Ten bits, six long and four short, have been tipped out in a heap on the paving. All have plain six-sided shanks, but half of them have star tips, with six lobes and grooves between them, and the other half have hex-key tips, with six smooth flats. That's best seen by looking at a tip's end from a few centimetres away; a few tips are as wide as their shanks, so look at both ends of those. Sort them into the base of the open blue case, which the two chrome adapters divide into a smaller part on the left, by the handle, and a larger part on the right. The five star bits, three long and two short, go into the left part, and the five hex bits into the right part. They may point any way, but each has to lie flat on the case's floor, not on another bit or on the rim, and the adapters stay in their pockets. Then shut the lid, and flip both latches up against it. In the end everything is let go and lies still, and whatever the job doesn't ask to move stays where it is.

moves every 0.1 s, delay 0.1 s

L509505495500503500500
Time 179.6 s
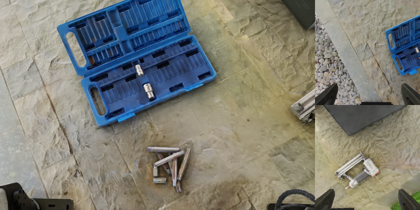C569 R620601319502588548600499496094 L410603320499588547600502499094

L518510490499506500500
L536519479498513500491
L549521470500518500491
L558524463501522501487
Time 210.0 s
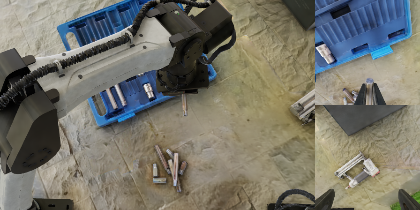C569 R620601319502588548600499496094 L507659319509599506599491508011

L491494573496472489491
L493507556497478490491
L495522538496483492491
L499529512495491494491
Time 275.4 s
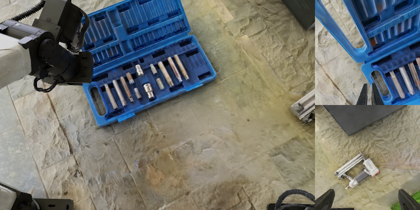C569 R620601319502588548600499496094 L440661329508594533599496486007

L455477553555565482494
L467486557555566478494
L485499560550561477500
L497502561546555476500
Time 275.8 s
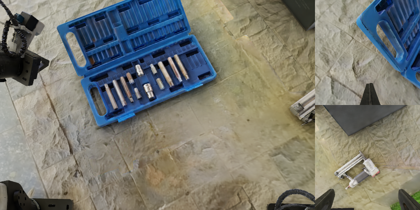C569 R620601319502588548600499496094 L421669343550573546578484440000

L509491558542544478500
L513487550536536479500
L522484527524523483500
L528484512514513487500
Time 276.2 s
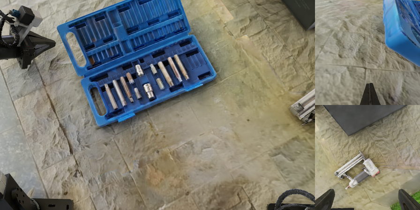C569 R620601319502588548600499496094 L423674362578548541547498412000

L533482502507507490500
L533484505506504493500
L521484506505502494500
L509482506505500495500
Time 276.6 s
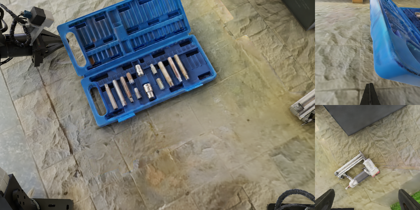C569 R620601319502588548600499496094 L433675361582544536541497409000

L500479506505499496500
L499480504505500496500
L500480502504500496500
L500481502504500496500
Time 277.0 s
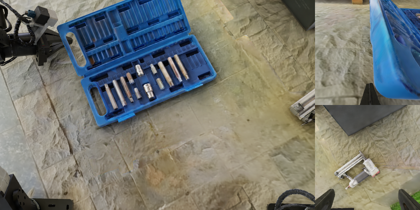C569 R620601319502588548600499496094 L434674362583543537542497409000

L500482502504500496500
L499484502504500497500
L499487502503500499500
L499493501
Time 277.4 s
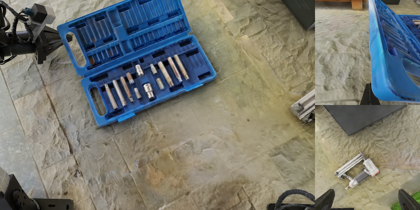C569 R620601319502588548600499496094 L435671363584539537541498409000

hold
L499502499
L499502499
L499502499
L499502499
L499502500
L499502500
L499502500
L499502500
hold
L501492495
L503482491
L507470485
